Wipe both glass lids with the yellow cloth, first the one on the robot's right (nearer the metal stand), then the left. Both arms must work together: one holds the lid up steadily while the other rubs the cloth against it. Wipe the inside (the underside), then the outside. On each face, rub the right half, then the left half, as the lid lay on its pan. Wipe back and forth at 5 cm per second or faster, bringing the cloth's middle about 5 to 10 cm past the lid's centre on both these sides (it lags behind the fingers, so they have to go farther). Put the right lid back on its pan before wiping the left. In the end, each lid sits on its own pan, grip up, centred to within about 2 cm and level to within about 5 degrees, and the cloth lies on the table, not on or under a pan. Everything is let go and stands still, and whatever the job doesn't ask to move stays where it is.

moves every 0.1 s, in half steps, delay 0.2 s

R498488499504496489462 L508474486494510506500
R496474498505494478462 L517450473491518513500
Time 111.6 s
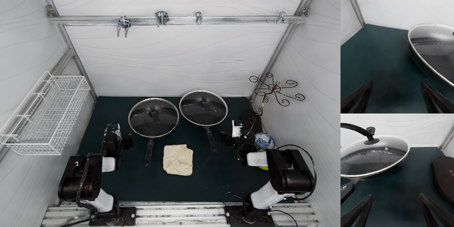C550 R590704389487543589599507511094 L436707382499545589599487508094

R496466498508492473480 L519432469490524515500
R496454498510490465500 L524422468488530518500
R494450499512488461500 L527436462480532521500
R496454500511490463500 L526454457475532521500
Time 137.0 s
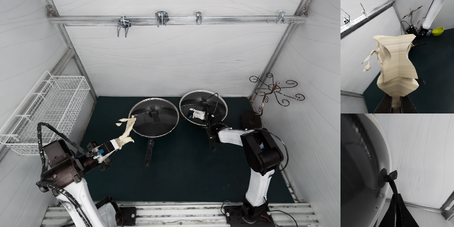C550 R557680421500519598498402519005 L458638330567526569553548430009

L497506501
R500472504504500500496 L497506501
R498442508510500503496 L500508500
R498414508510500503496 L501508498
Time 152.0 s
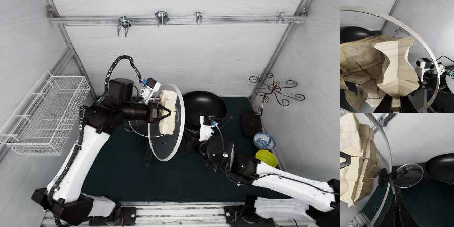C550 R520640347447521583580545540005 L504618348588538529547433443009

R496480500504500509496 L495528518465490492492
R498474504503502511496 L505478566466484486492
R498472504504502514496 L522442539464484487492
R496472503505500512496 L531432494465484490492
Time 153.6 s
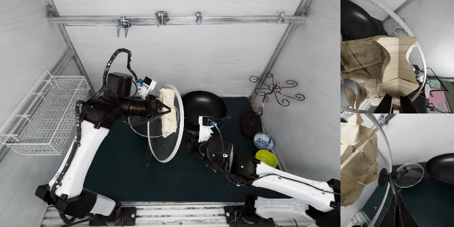C550 R519641346446521582580545541005 L504615349589538525544415471009

R497478501504500509496 L502516530
R499478502504500509496 L503516529
R497478501504500509496 L503514529
R497478501504500509496 L502512526
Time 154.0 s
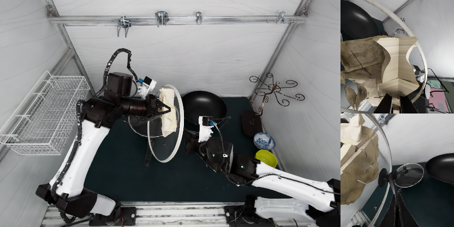C550 R520641347447521582580544541005 L504615350589538525544415471009

R497478501504500509496 L501512523
R496480500504498509496 L499510518
R496480500505498507496 L500506509
R494480499505498507496 L499504506
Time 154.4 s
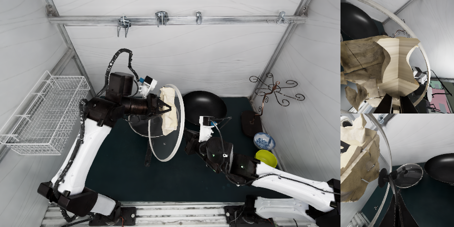C550 R520641347448521583580545539005 L504616352589537526544416470009

R494480499505498507496 L498504504
R494478499505498507496
R494480499505498507496
R494478499505498507496
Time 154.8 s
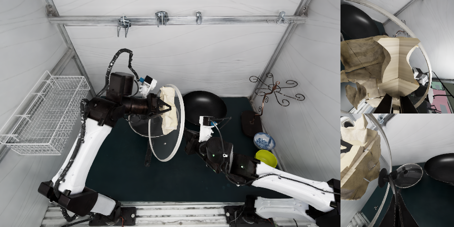C550 R520641347448521583580545539005 L504617353589538527545416470009

R494478499504498509496
R494478499504498509496
R494478499504498509496
R494478499504498509496
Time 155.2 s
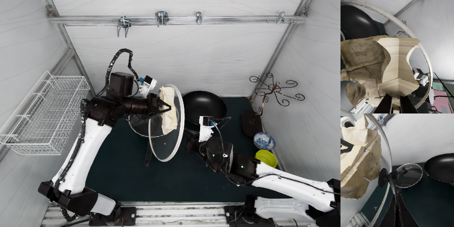C550 R520641347448521583581544539005 L504617353588538528546416470009

R496478500504498509496 L476486489
R494478499504498509496 L451472482
R496480500504498509496 L428458472
R500482504503502511496 L451458460500508496492
R518488501499510502496 L454476443516512500492
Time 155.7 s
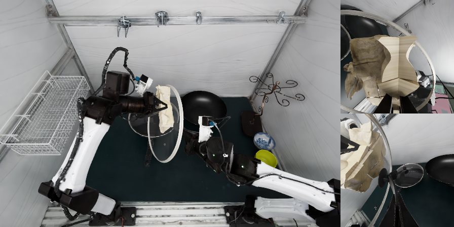C550 R518640345444521580579543544005 L497616356586540532549417474009

R532488495498516492496 L450498434529512505492
R535488494499518490496 L452498433529512505492
R542484491498518487496 L446490427540512506492
R553486490498522483496 L446488427549514506492
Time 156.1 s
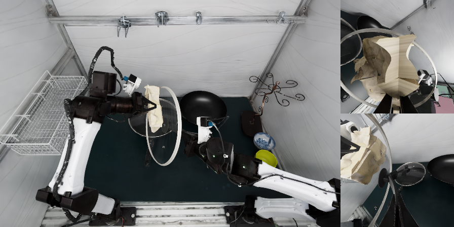C550 R518639343443524579580540545005 L487618354583542536553420471009

R554492497498524483496 L455494437540512506492
R557498497498526478496 L455492437544514508492
R561504497496528475496 L453492436548516508492
R557508499496528477496 L462498440540514506492
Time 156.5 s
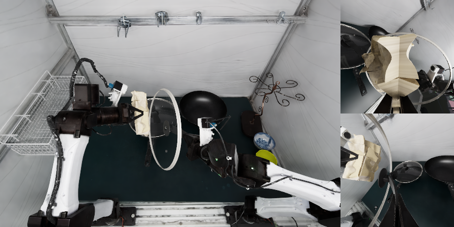C550 R520636339445529579583535544005 L478620350580540544558429460009

R547512510518514451496 L463500434542516507492
R538518518540500422496 L463498430548518508492
R533522523544496419496 L471496436540518506492
R529522523556486401496 L502492446540524510492
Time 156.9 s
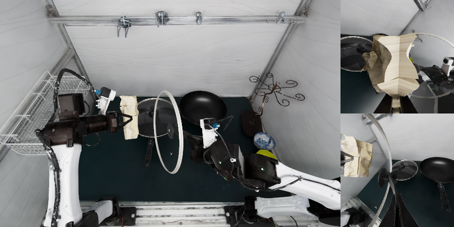C550 R524633335450533580586518547005 L464624346576537554564444448009

R527516522566478388496 L533486456541532518492
R524514522576472373496 L539488466543530521492
R524514522581468364497 L536486472546528525492
R524514522584466359496 L529486480548522529492
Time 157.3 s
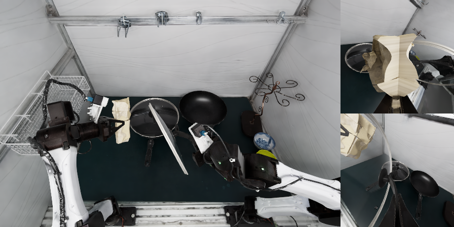C550 R524633336450534580571464560005 L462626344576536554565459436009

R524514522585464357496 L525486484549520531492
R524514522586464355496 L523490487548520533492
R524514522587464354497 L522490489548518533492
R524514522587464354497 L521490491548518533492
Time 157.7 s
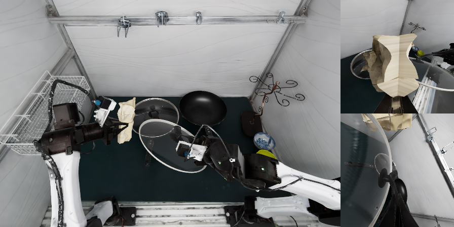C550 R522632335448533579515413546005 L464628344575538554564482425009

R524514522588462352496 L521490491548518533492
R511516513568474375497 L518488492548518533492
R500518504550484400496 L518488492548518533492
R489520496534494416496 L518488492548518533492
